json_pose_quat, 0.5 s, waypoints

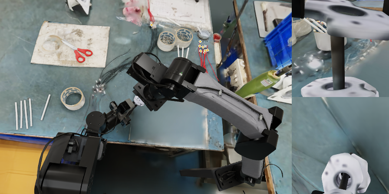R 346 25 171, 26 12 -96, -80 -52 -28, 41. L 356 44 92, 39 -92 -5, -91 -38 -13, 7. Camera 128 152 744, 35 -22 -91, -26 -96 13
{"right": {"position": [0.346, 0.025, 0.171], "rotation": [0.117, -0.868, 0.475, -0.087], "gripper": 0.041}, "left": {"position": [0.356, 0.044, 0.092], "rotation": [0.342, 0.579, -0.437, 0.597], "gripper": 0.007}}

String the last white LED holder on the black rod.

{"right": {"position": [0.348, 0.026, 0.170], "rotation": [0.117, -0.866, 0.478, -0.090], "gripper": 0.036}, "left": {"position": [0.356, 0.044, 0.093], "rotation": [0.342, 0.578, -0.437, 0.598], "gripper": 0.000}}
